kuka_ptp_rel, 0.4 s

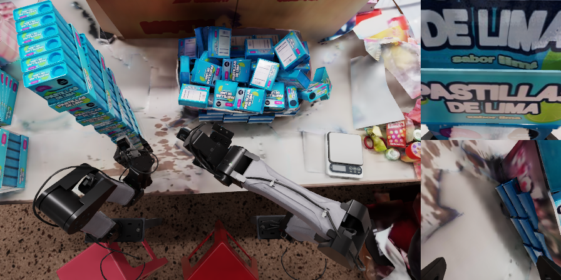R joints 54 88 74 -46 23 -14, 274 -40 177, 58 14 -81, 74 -50 44, 92. L joints -35 104 14 64 -58 -24, 320 268 56, 88 42 -23, 44 -90 0, 81. Camera 61 -43 844, 31 0 -95, -2 -100 -1

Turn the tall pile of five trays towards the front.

L: PTP_REL {A1 -3.11, A2 -2.06, A3 0.68, A4 -6.84, A5 -3.22, A6 -4.53}
L: GRIP(64.4)
